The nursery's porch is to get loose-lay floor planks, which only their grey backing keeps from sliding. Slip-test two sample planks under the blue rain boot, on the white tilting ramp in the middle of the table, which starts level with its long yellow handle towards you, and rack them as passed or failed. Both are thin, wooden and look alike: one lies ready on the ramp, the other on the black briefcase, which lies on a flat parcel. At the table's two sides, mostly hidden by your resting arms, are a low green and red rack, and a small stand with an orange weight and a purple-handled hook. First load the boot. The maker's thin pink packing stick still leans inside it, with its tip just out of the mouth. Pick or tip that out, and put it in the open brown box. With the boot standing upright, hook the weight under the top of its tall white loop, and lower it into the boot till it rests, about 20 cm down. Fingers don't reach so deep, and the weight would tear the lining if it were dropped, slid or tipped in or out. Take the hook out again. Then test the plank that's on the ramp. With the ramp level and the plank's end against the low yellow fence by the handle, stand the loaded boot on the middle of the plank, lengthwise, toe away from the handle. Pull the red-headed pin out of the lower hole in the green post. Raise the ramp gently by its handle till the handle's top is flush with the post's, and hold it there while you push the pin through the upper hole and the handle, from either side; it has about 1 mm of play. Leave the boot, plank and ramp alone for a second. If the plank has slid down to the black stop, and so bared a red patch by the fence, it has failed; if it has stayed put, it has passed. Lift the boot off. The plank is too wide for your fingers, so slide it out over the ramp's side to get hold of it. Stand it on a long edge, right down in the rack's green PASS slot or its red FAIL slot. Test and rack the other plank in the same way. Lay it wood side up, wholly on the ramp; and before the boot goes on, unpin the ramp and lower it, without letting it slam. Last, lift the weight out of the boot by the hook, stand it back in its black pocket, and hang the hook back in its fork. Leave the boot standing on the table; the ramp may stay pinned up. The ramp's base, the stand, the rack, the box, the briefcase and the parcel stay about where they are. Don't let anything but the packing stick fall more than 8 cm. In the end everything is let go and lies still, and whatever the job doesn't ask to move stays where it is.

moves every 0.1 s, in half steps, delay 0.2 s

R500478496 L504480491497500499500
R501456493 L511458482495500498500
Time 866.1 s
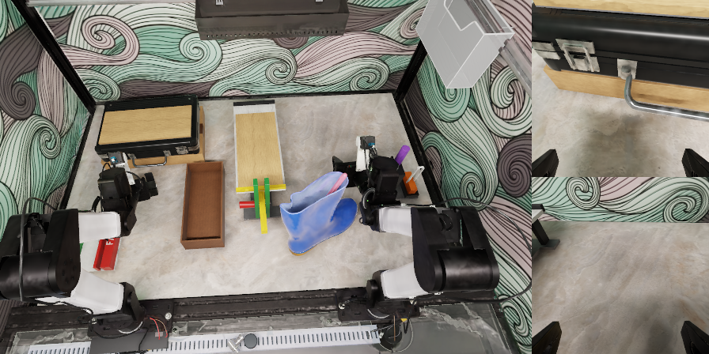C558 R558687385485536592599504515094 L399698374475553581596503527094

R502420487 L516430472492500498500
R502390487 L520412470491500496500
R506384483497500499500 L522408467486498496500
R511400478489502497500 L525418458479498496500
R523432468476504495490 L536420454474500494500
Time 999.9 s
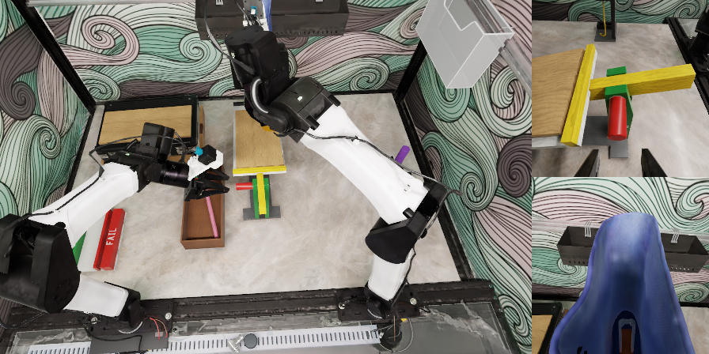C558 R495600391497523597600493505050 L476667350589545505506499400032

R474500510503494510490
R477502508502494508490
R482506505
R489504501
hold
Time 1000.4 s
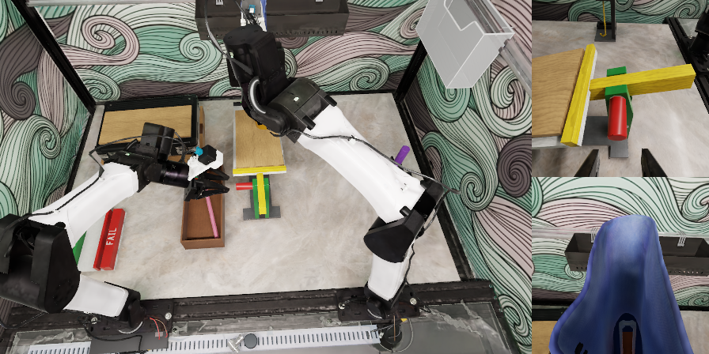C558 R492600392493520598600497508050 L476667350589545505506499400032

hold
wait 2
R525500495 L493498504490492494500
R549504493 L486496508482486489500
R578504488500502500490 L481492511475482484500
R607482478 L484484512474482483500
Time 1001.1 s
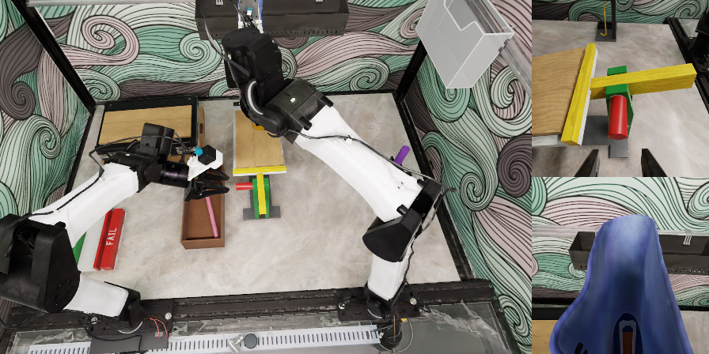C558 R490604393491522597599497510050 L475668351589545506509496401032

R624454476508506507490 L487478510474482483500
R628440471515506510490 L488478507473484481500
R618444470517504509490 L486478508473484481500
R608462471513502507490 L486478508475482480500
R569472479509498504490 L491478505482488485500
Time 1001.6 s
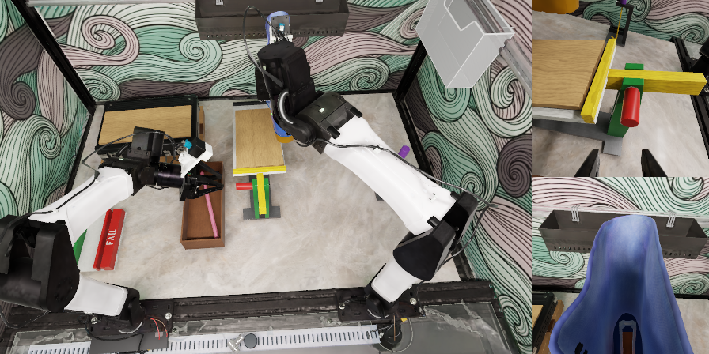C558 R507608391494526596600496507050 L472668353591539510520479404032

R560494484508498502490 L491478505482488485500
R560508484506496503490 L491476508482488485500
R571520478506494503490 L487478510478484482500
R571524476506496503490 L484478509476484482500
R571522478511498503490 L485476511476482482500
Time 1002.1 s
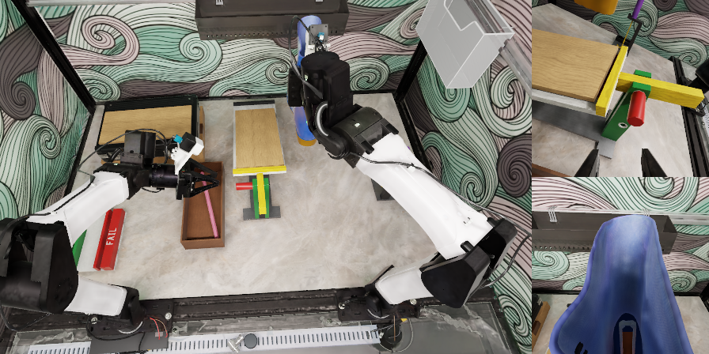C558 R523614388495526596600497506050 L469667355593533515527463411032

R560522480515498506490 L484476512476482482500
R545526482517494506490 L484476512476482482500
R535530485517494506490 L485476513476482482500
R529530486517494506490 L485476513477482483500
R517500493517494506490 L492478509486488487500
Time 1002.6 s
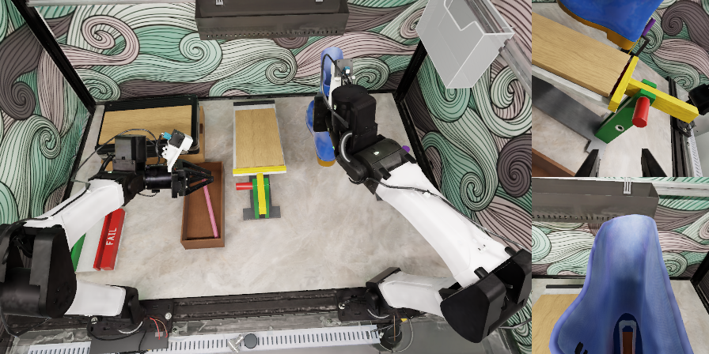C558 R536630384498528596600496504050 L465666356594527522534445424032

R518498495517494506490 L492478509485488486500
R519502494520496507490 L491480512482486485500
R525514491523496508490 L487482514479484484500
R525524491519496505490 L487480517476480482500
R522520494516496505490 L486480520473478481500
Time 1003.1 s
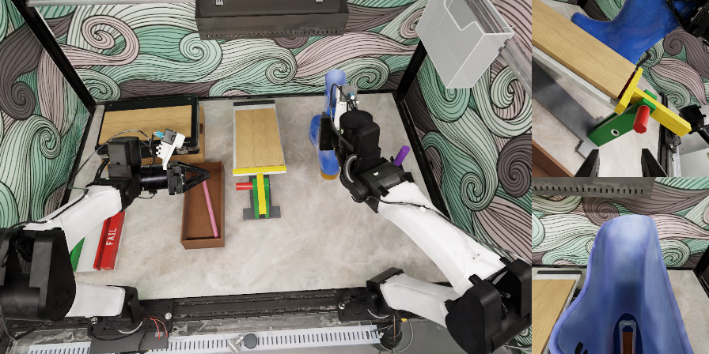C558 R540643382496528596600497505050 L463666358593523527535432436032

R512494498518496504490 L490480515479482484500
R504464500521496504490 L491480521479478484506
R499442503522496506490 L490482524476474482506
R500434504523496508490 L488488527470470480507
R501440502522496506490 L488488532468468479500
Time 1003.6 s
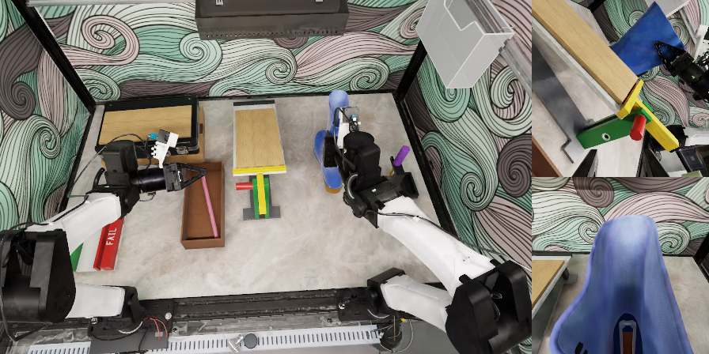C558 R543654381497531595600496505050 L461666359593519532534419452036

R501446502519496505490 L490488535468466479506
R503450501516498505490 L493490536466464480500
R503456501515498503490 L493492536465464479506
R499462503514498504490 L495494535465464479500
R498470505511498503490 L495494532465464479506
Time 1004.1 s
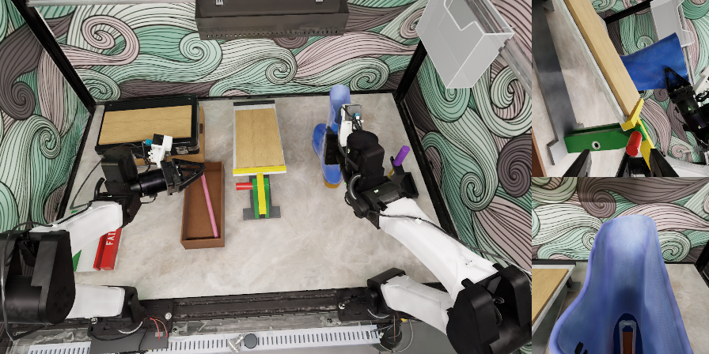C558 R544650381495526596600498506050 L459667363588518545528406482046

R497472506509500504490 L495496532465464479500
R497474506509500504490 L495492528477472483500
R497474506509500504490 L495492528477472483500
R496474505509500504490 L495494528474470483500
R497474506509500504490 L497494523480476486500
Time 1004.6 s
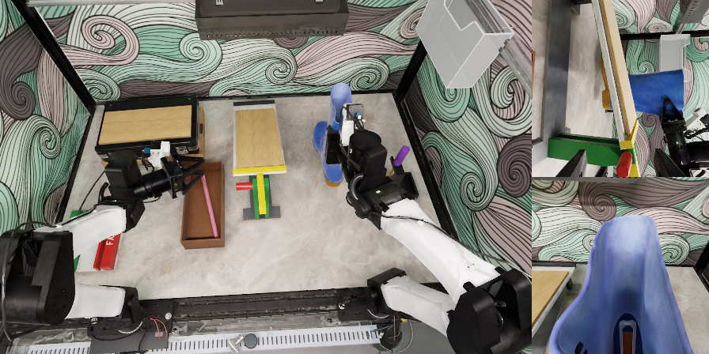C558 R544649381495525597600497506050 L459669366582520554519402508051

R498474505509500504490 L494496522480476486507
R498476505509500504490 L493494525480474486507
R498480504509500504490 L496492521485480490500
R498486504506500503490 L497490515492486493500
R498486504506500503490 L498488513498490497500
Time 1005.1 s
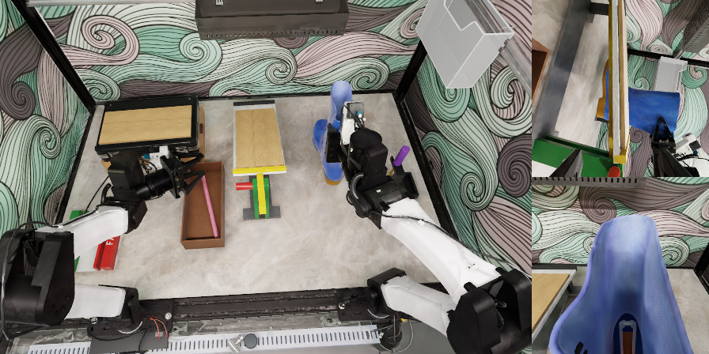C558 R544648381495524597600498506050 L458670368577522560509403523058

R499486503506500503490 L499488510502492499500
R499486503506500503490 L499488510503492501500
R499486503506500503490 L500488509504494500500
R498486504506500503490 L499488507504496500500
R498486504506500503490 L499488507
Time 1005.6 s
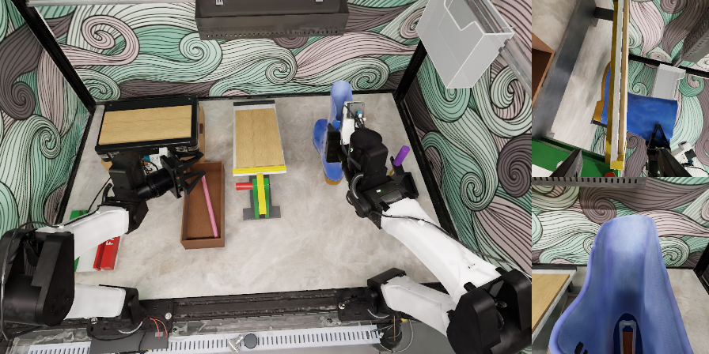C558 R544648381495524597600498506050 L458671369575523562507404527058

R499486503506500503490 L500488504
R499486503506500503490 L500488504
R499486503506500503490 L502490503
R498486504506500503490 L501492502
R498486504506500503490 L501494502
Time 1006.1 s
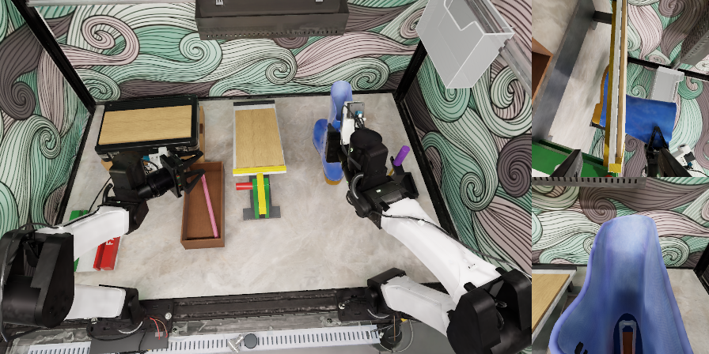C558 R544648381495524597600498506050 L458670370574523563506404527058

R499486503506500503490 L501496502
R499486503506500503490
R499486503506500503490
R498486504506500503490
R499486503506500503490
R499486503506500503490
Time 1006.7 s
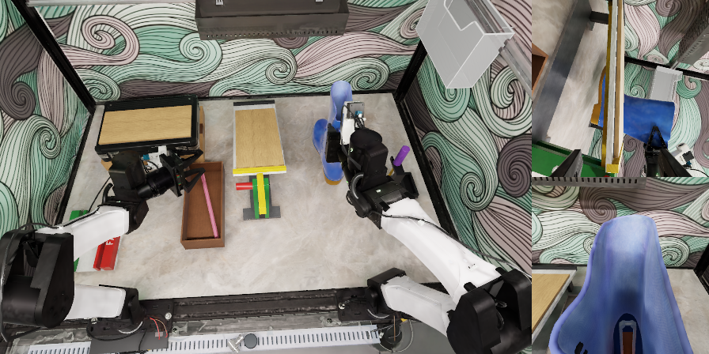C558 R544648381495524597600498506050 L458669370574522564506404526058

R499486503506500503490
R498502508506500503490
R499518514504500502490
R497536520
R497550520501500502490
R501548513
R501548506
R504540502
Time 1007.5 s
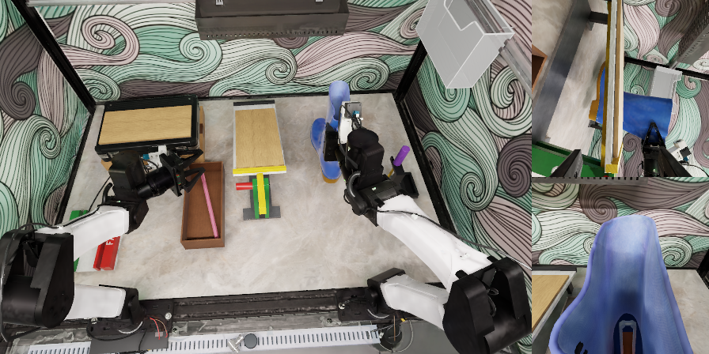C558 R543651384494524597600498506050 L458669370574522564506404526058

R503530501
R502526496506502503490
R502522492508502502490
R503522489508502502490
R507522487510502501490
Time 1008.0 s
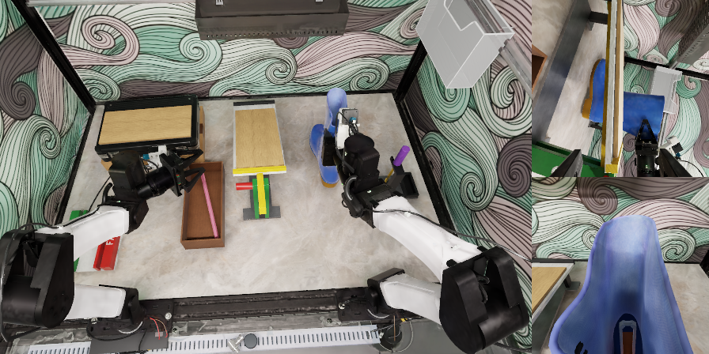C558 R543657384494525597600498507050 L458669370574522564506404526058

R506522485510502501490
R506524483510502501490
R506520485506502499490
R504516486
R503516489
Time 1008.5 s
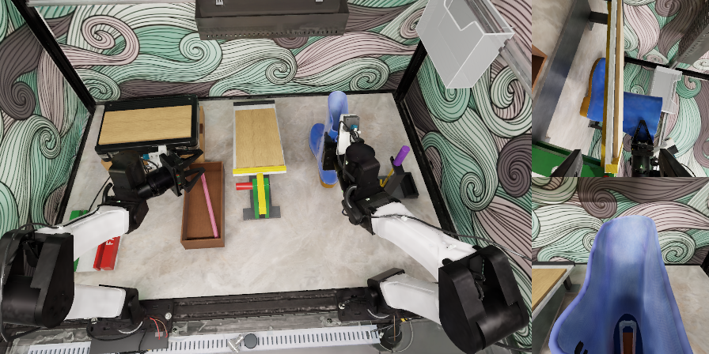C558 R543659383494520598600500506050 L458669370574522564506404526058

R503516489
R503516489
R503516489
R504512491
R505512493
R504512495
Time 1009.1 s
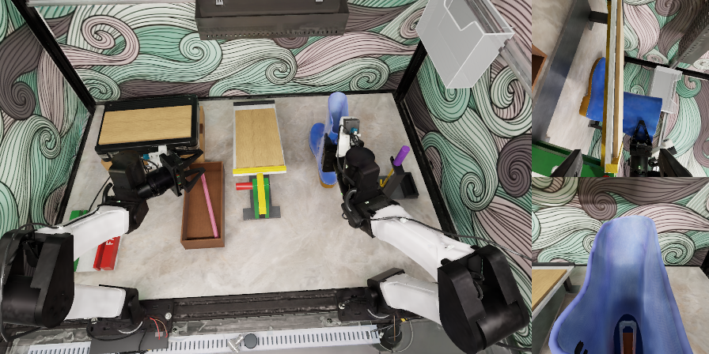C558 R543659382494518598600500506050 L458669370574521564506404526058

R503512498
R502512499
R502512499
R502512499
R502512499
R502512499
R502512499
R502512499
R502512499
R502510499
R502510499
R502510499
R502510499
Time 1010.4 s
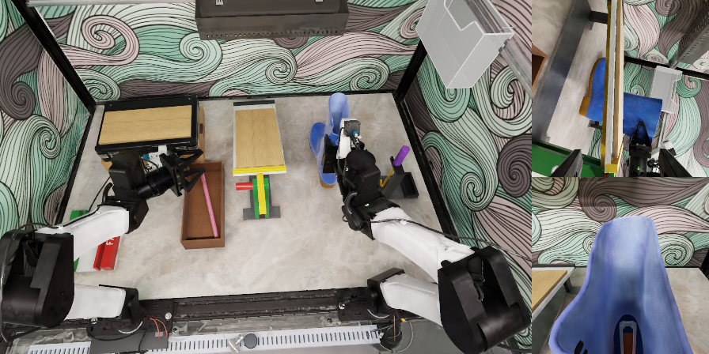C558 R543659382494517598600500506050 L458669370574521564506404526058

R502510499
R502510499
R502510499
R502510499
R502510499
R503510498
R502508496
R502510495
R502510492
R501510490497500499514
R503510489497500499510
R503508489497500499529
R495526487489498501519
R492544465482496501511
R491552443478494501500
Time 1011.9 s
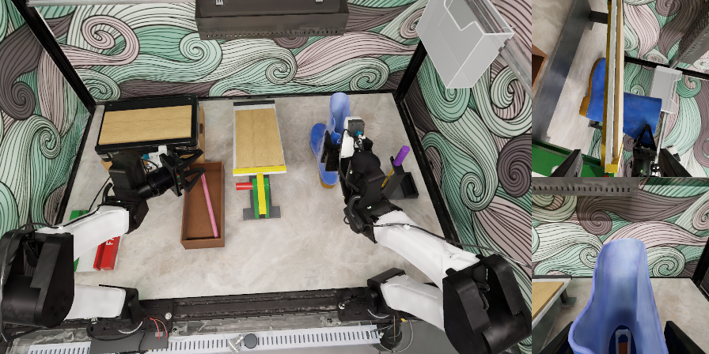C558 R546652381498508600600498503078 L458669370574522564506404526058

R492552422478494501500
R493554414475494500500
R488564415467494498500
R484574415461494497500
R458578439449492492491
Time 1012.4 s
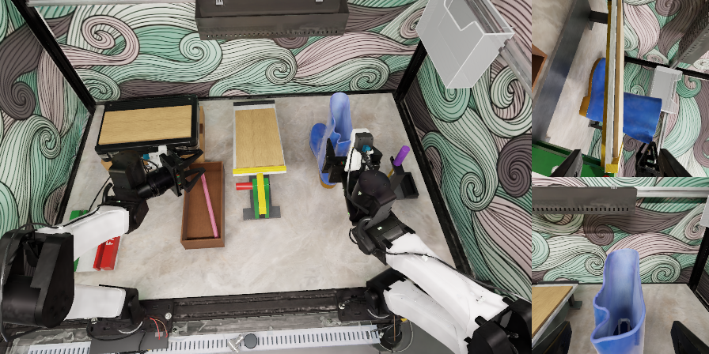C558 R545647368496502600600500504078 L458669370574522564506404526058

R436580460439490489491
R435572482440492488495
R431566491439492489491
R430564494439492489491
R433556495442492491495
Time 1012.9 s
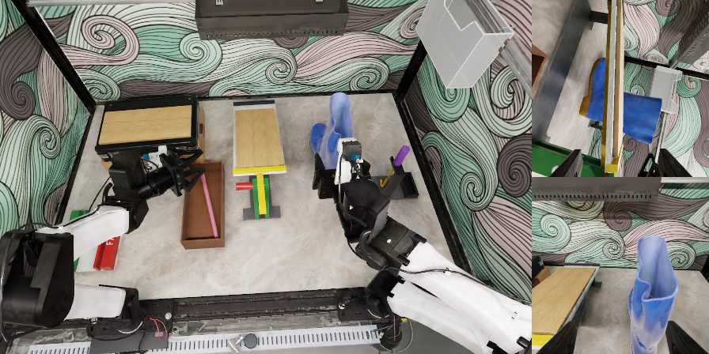C558 R534646358488518598599499512066 L458669370574522564506404526058

R437560510443494493494
R443570525443496493494
R441564533443496498500
R449564547447498500500
R462568554449500504500
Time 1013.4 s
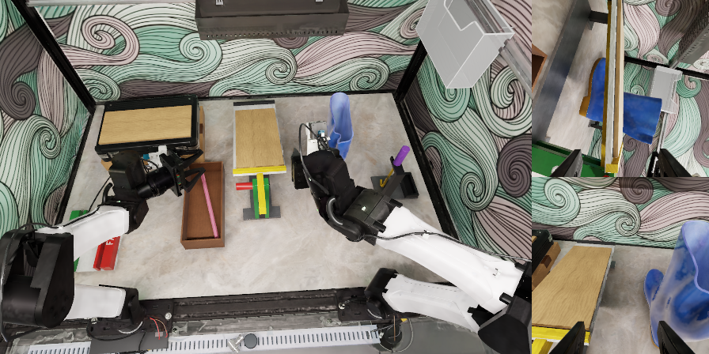C558 R521646363487538592599498515056 L458669370574522564506404526058

R469572559452502504500
R478568533458500503500
R475566533459500505500
R474564540459502505500
R471562558457504506500
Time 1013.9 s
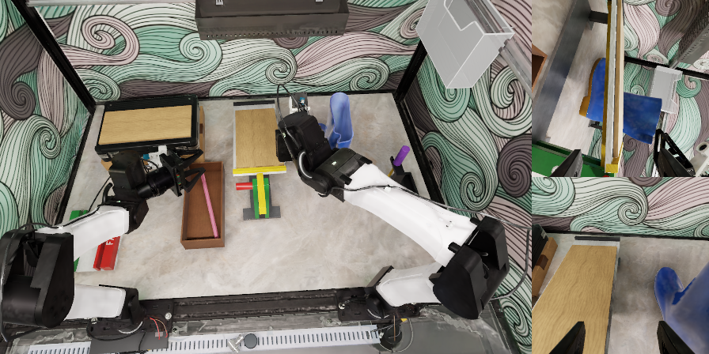C558 R514649378489550586599500513056 L458669370574522564506404526058

R480568539459504505500
R479576532456504504500
R479576535456504504500
R474574551455506505500
R480590546456506504500
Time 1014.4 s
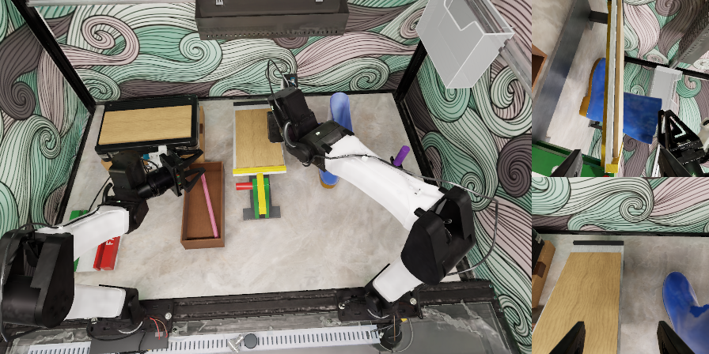C558 R509650391490557582599503510056 L458669370574522564506404526058

R484602528458504503500
R487604510463502503500
R489594504465502504500
R489584501468502504500
R491576500471502505500
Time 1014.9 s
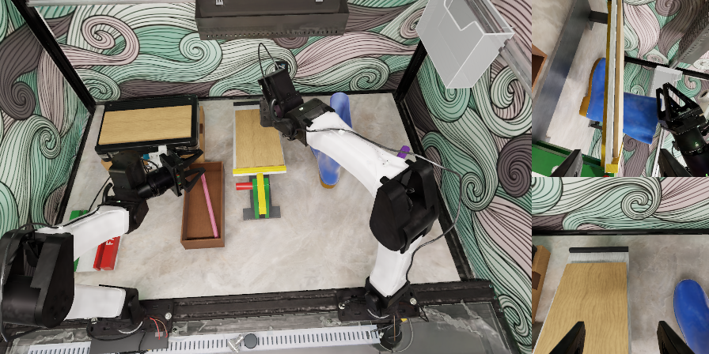C558 R505657403491563577600504508056 L458669370574522564506404526058

R493574495472502504500
R493574492473502506500
R493572495475502505500
R491572496475504505500
R494574497475504505500
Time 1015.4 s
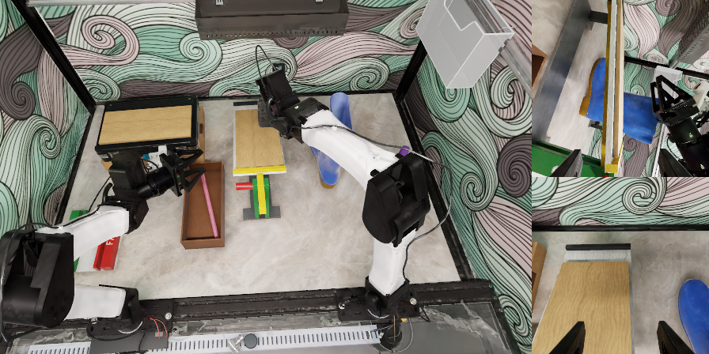C558 R504660405491565576600504508056 L458669370574522564506404526058

R494570494475504505500
R497562490475504505500
R498556488476504507500
R499556487475502505500
R499558487475502505500
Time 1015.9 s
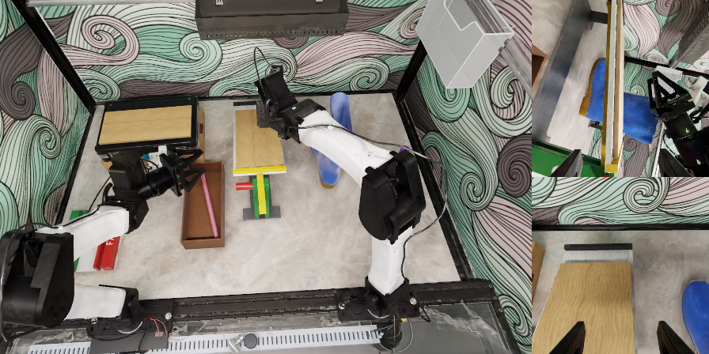C558 R504662407491565576600504508056 L458669370574522564506404526058

R498558485475502505500
R500554484477504504500
R501544481480502502500
R505526484486502499500
R505512488492502498500
R505504493
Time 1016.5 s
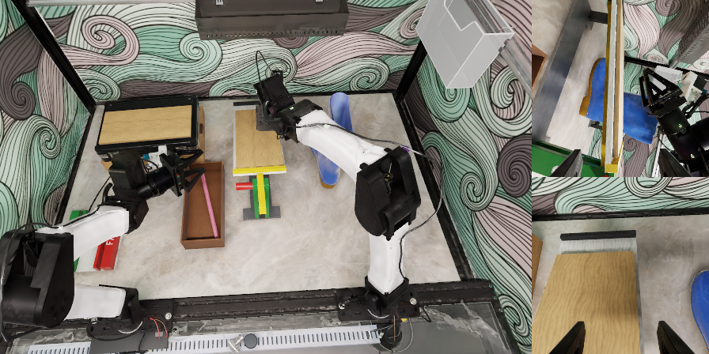C558 R503668406490570570599508507056 L458669370574522564506404526058

R503502498
R502502499
hold
hold
hold
